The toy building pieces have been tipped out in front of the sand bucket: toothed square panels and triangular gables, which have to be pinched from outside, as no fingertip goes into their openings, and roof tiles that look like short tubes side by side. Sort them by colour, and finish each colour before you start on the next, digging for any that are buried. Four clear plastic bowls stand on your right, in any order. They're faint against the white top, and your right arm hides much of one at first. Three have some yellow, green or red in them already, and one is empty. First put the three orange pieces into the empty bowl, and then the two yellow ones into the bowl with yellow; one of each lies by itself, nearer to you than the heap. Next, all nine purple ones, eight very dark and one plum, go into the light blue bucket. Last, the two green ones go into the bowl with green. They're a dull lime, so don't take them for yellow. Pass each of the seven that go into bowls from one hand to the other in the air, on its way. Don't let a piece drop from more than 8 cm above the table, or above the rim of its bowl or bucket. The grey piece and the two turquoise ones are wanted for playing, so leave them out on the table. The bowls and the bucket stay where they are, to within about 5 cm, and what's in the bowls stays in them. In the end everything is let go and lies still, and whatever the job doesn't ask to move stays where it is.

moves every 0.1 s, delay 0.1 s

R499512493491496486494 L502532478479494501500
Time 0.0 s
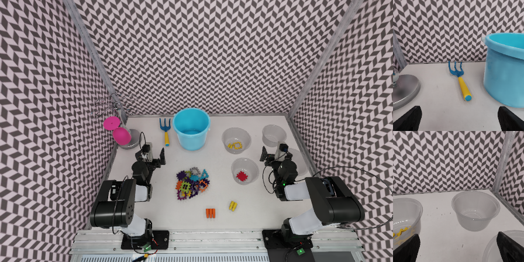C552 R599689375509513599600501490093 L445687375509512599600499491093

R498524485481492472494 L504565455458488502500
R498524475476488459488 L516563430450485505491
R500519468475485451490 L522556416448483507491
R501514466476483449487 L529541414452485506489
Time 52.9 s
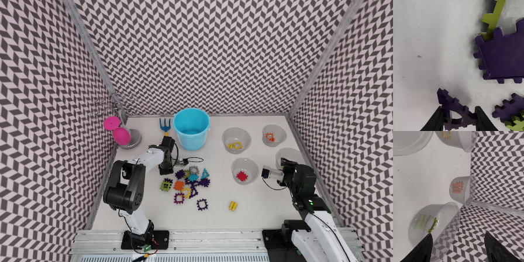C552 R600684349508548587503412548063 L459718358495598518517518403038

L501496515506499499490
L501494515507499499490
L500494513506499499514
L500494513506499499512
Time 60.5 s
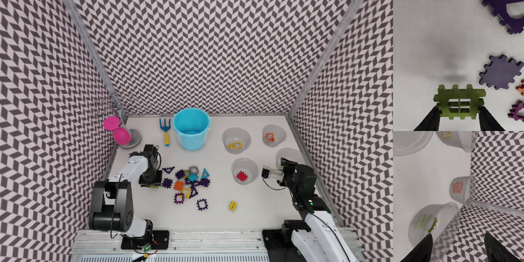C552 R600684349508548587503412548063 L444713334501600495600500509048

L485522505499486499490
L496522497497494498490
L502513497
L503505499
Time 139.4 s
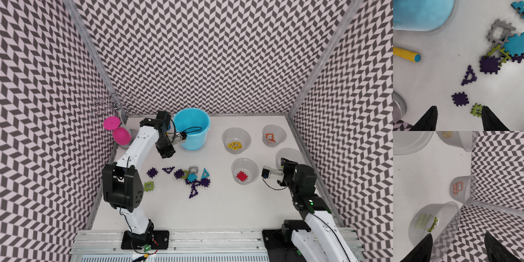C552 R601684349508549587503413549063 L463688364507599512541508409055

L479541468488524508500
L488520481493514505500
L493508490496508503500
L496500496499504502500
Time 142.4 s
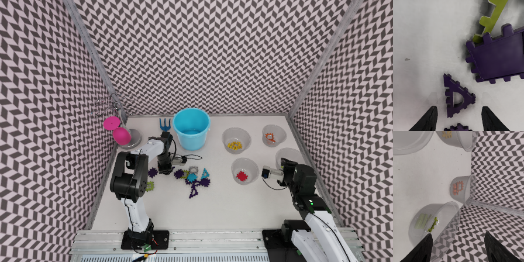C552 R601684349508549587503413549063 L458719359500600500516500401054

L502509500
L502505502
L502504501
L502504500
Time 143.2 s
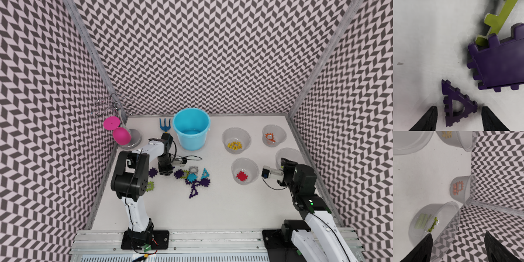C552 R601684349508549587503413549063 L458722359500600500517500401054

hold
hold
L501501500499500500463
L501501500499500500463
L501501501499500500478
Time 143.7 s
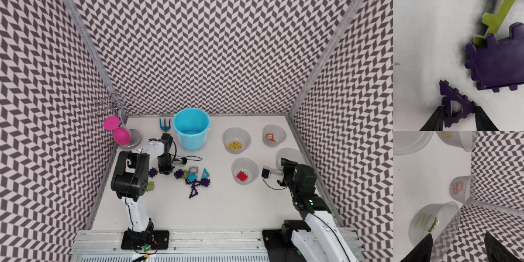C552 R601684349508549587503413549063 L458722358500600500517500401038

L501500501499500500481
L501501500499500500481
L501501500499500500481
hold
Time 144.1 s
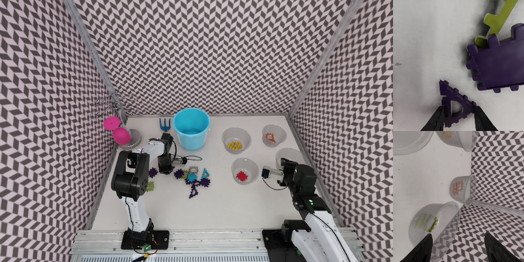C552 R601684349508549587503413549063 L458722359500600499517499402037

hold
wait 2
L500492494497500500490
L499483488495500500490
L500466488495495499490
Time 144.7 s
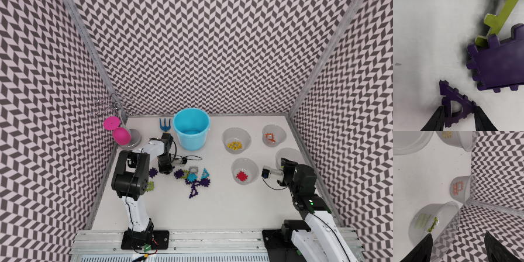C552 R601684349508549587503413549063 L458722358500600498517498402037

L503451492497490498490
L510430505506475493490
L515414514514462489490
L516405518518453487490
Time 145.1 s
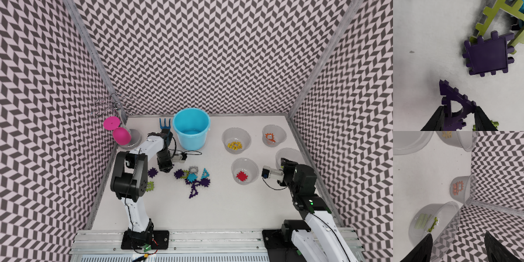C552 R601684349508549587503413549063 L460711358502600496530495405037

L516403520520450485490
L517407523519450484490
L518410525519451484490
L526421538518457484490
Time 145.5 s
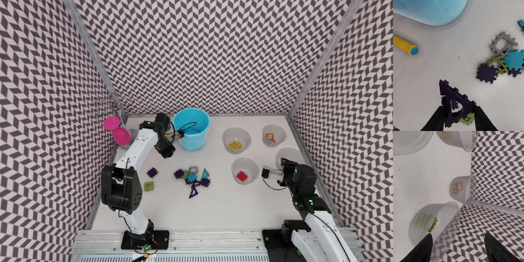C552 R601684349508549587503413549063 L465684367512597519569506428037

L531432549518462484490
L536453563515470486490
L539474572512476488490
L537493575511482490490
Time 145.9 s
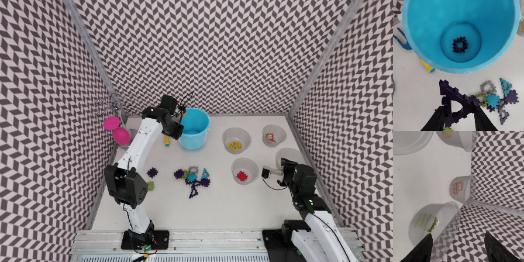C552 R601684349508549587503413549063 L478665383518590539589502455037

L534500573514486491490
L523513558513491494490
L515521547514495496490
L505525530509497499490
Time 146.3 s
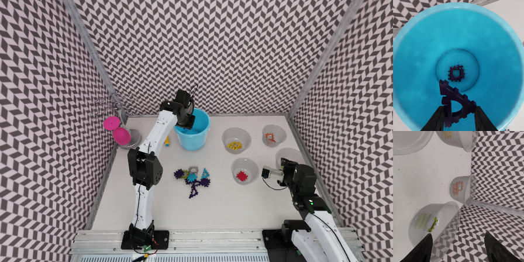C552 R601684349508549587503413549063 L490674402520587544593497465037

L500529518505498502490
L498514514505498502490
L497501512506498501490
L497490512507498501490
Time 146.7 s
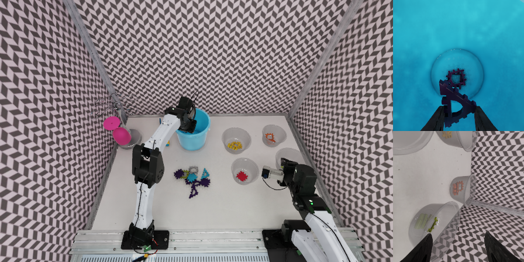C552 R601684349508549587503413549063 L491686405519589542594496465037

L497486511507498501490
L497487509507498501514
L497486509507498501509
L493475496503500502524
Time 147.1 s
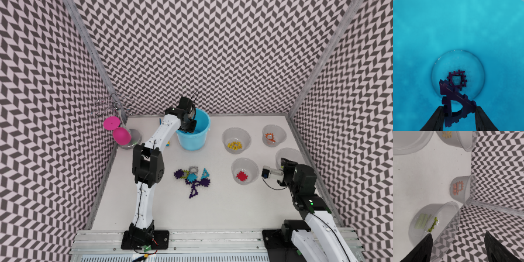C552 R601684349508549587503413549063 L490686406518588544594497466043

L490466481498501503515
L480449466498505504527
L471436457500508504518
L456446445500512505511
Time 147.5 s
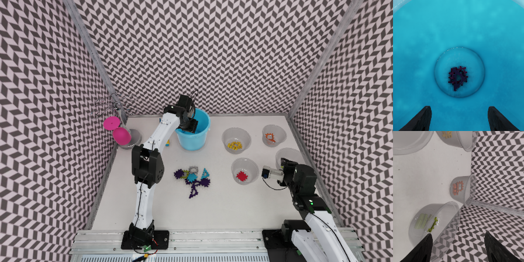C552 R601684349508549587503413549063 L489681402517589541594499465074

L445460439500514506500
L435487434495515509500
L436504436492517510500
L442521442489521511500
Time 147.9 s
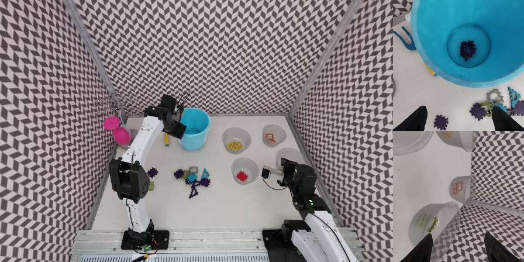C552 R601684349508549587503413549063 L471671384514592538590504457079

L445530445488523511500
L446537449487524511500
L447541451487524510500
L448541453487523510500
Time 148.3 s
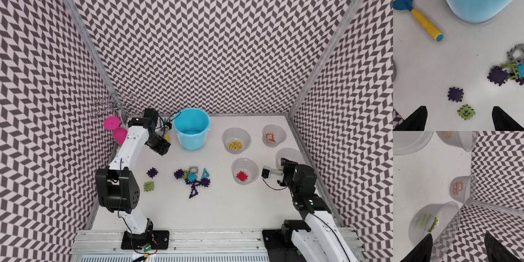C552 R601684349508549587503413549063 L452684368508598520582505443079

L448542455487522510500
L457534460489516507500
L465527465490510505500
L479512478495507503500
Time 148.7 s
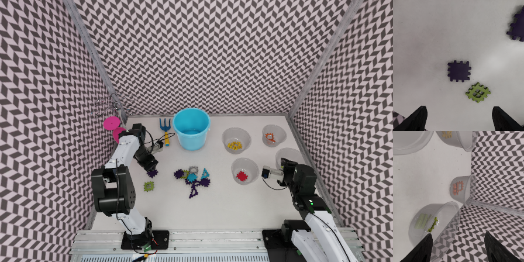C552 R601684349508549587503413549063 L436699354502600502573500431079

L490502488498505502500
L496496494500505501500
L498495494500503500500
L498495493
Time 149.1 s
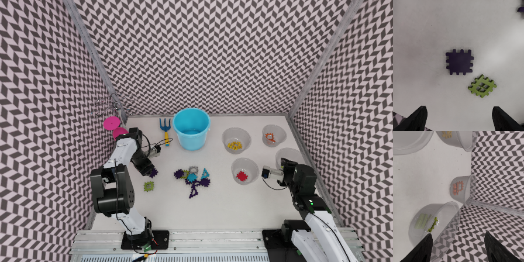C552 R601684349508549587503413549063 L433702351500600499570499429079

L499495493
L499496493
L500496493
L500497494
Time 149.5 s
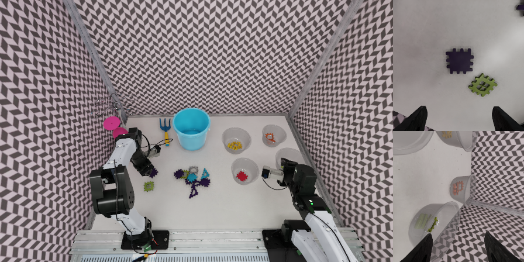C552 R601684349508549587503413549063 L433701351500600500569500428079

L500499496
L500500498
hold
hold
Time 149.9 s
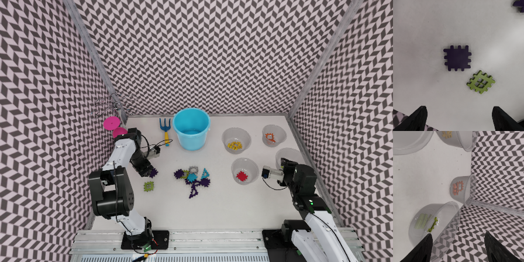C552 R601684349508549587503413549063 L432701349500600499569499428079

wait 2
L504512513504499500500
L508523526507498501500
L513540532507498501500
L518552534505499500500
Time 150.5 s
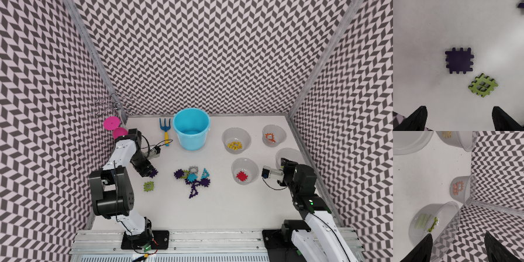C552 R601684349508549587503413549063 L433704351500600501569501428079

L514551523502499500500
L508542514501499500500
L504529507500499500500
L503522502499499500500
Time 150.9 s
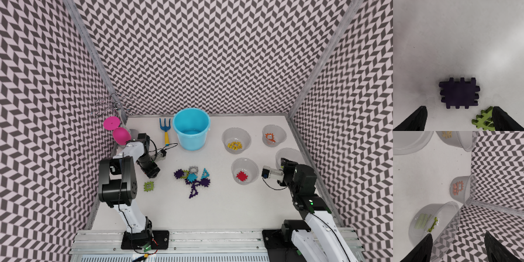C552 R601684349508549587503413549063 L437718355500600500568500427079

L503516502
L503512501
L503509503
L502508503
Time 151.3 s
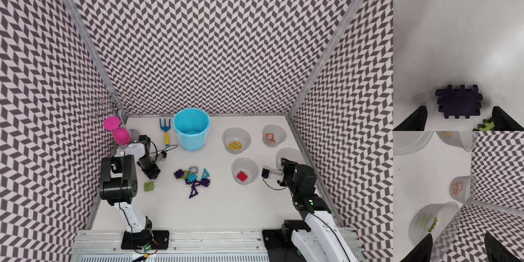C552 R601684349508549587503413549063 L437721355500600500568499427079

L502508502
L502508501
L502507501
L502504501
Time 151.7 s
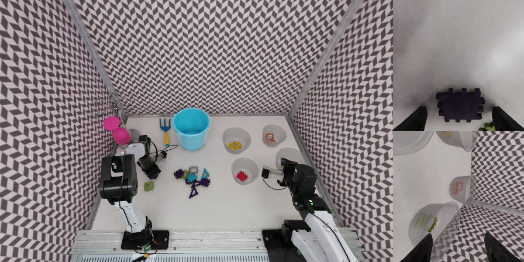C552 R601684349508549587503413549063 L437722355500600499569499428079

L502503501
L501502501
L501502501
L501502501
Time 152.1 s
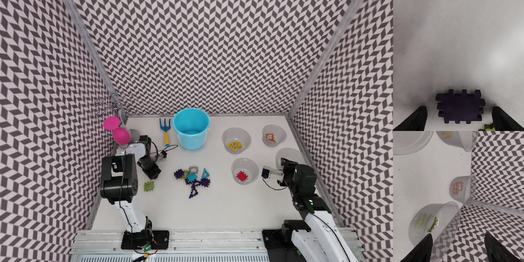C552 R601684349508549587503413549063 L437722355500600499570500428079

L501502501
L501502501500501499460
L501502501500501499460
L501502500500501500469
L501502499499500500485
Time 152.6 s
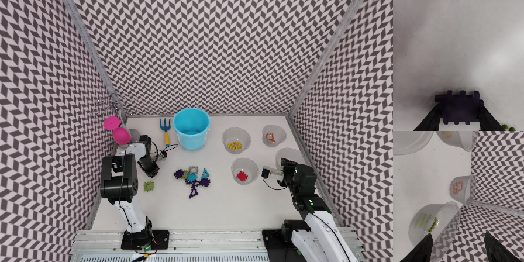C552 R601684349508549587503413549063 L437722356500600500570500428048

L501502499499500500485
L501502499499500500485
L501502499
L501502499
L501502499
L501502499
L501502499
L501502499
L501502499
L501502499
L502493493497500499490
L503484486494499498490
L509463490496494496490
L515444497499489495490
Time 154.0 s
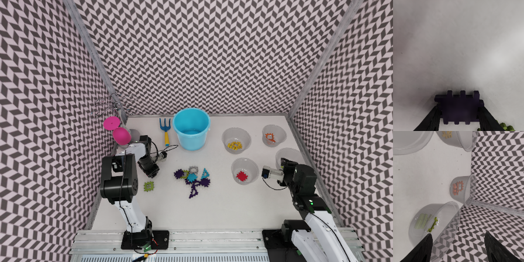C552 R601684349508549587503413549063 L437721354501600497570497429048

L526422515510483492490
L534410526517478490490
L538405529520476489490
L539407528520476488490
